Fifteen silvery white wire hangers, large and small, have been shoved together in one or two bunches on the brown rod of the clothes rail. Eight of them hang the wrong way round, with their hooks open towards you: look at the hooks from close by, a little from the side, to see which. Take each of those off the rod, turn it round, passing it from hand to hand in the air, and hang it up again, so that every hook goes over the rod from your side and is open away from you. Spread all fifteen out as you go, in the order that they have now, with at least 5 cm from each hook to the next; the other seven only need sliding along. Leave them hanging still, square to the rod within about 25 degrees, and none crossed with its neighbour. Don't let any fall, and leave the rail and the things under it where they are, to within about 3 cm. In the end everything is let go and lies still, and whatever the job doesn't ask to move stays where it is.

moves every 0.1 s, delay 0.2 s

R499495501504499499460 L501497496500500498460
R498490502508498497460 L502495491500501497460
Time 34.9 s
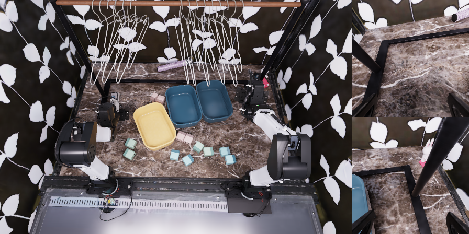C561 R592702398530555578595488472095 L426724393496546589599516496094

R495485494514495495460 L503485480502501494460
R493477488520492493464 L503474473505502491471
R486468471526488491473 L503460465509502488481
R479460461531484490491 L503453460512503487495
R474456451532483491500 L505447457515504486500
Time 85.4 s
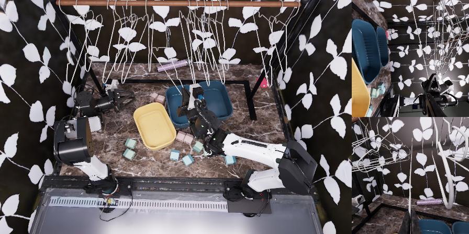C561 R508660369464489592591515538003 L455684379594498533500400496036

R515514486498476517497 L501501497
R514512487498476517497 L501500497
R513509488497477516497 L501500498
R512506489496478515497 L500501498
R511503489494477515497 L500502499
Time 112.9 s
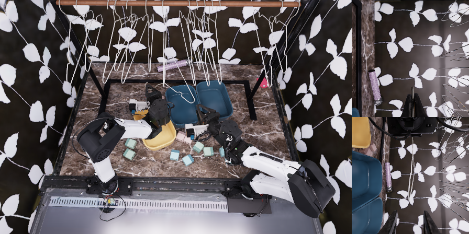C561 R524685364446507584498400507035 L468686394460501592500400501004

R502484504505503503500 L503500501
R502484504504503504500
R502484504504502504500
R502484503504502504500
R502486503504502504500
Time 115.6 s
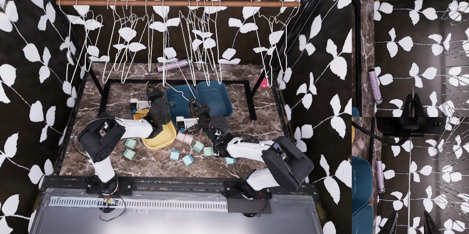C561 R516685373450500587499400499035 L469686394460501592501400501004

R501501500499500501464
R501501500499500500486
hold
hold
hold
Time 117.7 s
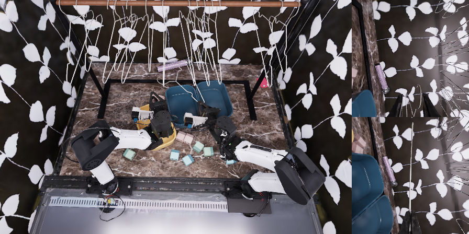C561 R528686372461507592525405518003 L474683378467500594514401505026

R564521492476528538497 L473471465491521563500
R560516491480527538497 L475472468494522565500
R551507492485524535497 L478473473500521566500
R545497494490521533497 L479475477504520566500
R535479496497517530497 L482476482508517560500
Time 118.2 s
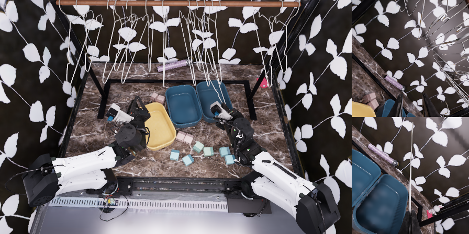C561 R553685368486515598575436520003 L459666362489492599564423501026

R529462498503514529497 L487477485509516555500
R522443497509509527497 L493477490509513548500
R519432497513506526497 L494472492510511541500
R513427498516502523497 L497473494509510532500
R508427498517499520497 L499476496507509525500
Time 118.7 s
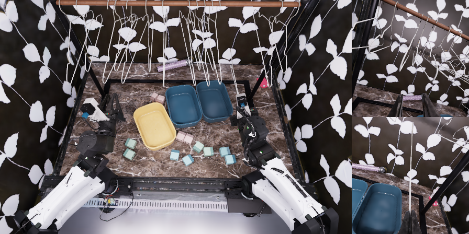C561 R567671366501509600595470502003 L442649356504474596595470488026

R503435500515497516497 L503483499505509519500
R501439501514496513497 L503486501504507515500
R500449504512496509497 L504494503501505510500
R499457506510496507497 L503495502501504507500
R498470506507497504497 L502494499502503505500
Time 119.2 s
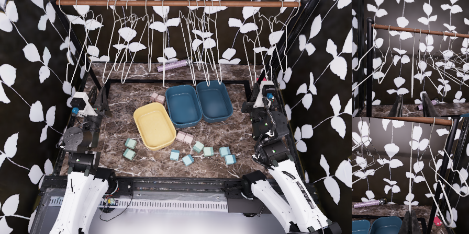C561 R572643364503487599600494496003 L435640357511468594599495487026

R498477506505498502498 L501494497502501503500
R498486505503499501498 L503494497502501502500
R498490504 L503494496502501502500
R498494503 L502494496502501502500
R498494503 L502495497502501502500
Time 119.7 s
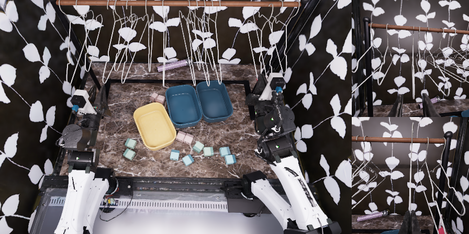C561 R572634365503481598600499497003 L435640358513470594599497486026

R499494503 L502496497
R499494503 L501497498
R498495502 L500497498
R499496501 L500498498
R499498500 L501498498
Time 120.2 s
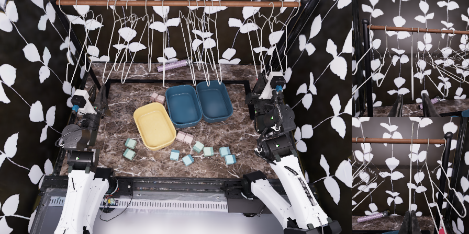C561 R572633366503480598600500497003 L435640358514469594599499485026

L500498498
L499498498
L499499499
hold
hold
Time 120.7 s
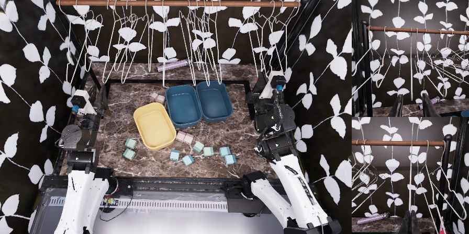C561 R572632366503479598600500497003 L436639357515468594599500484026

hold
hold
hold
R499499505500499500498 L500499503501500500500
R498497510501498500498 L500496505502499500500
R498494516501497500498 L502497515
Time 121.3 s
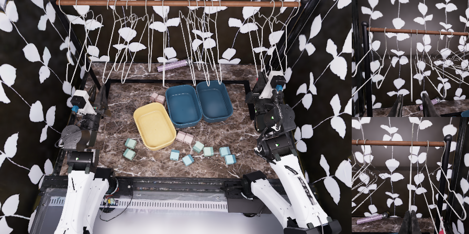C561 R572632366503479598600499497003 L436639357515468593599500484026

R499492520502497500498 L503500525499500500500
R500493520503498500498 L504505534497500501500
R499495519503498500498 L503504535496500501500
R500502516503498500498 L503501527497500501500
R501503513503499501498 L503498520498500500500
